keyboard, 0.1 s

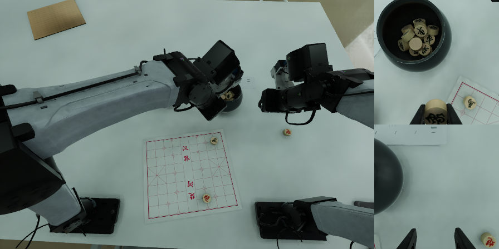R 266 456 270, -1 92 39, 100 3 -4, 45. L 79 435 252, 36 89 28, 58 2 -82, 25. Camera 561, -1 92 40, 100 1 0

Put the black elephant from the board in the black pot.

R> d13 f3 s5 e1 L> d9 r1 w11 i1 q1 l1 x11
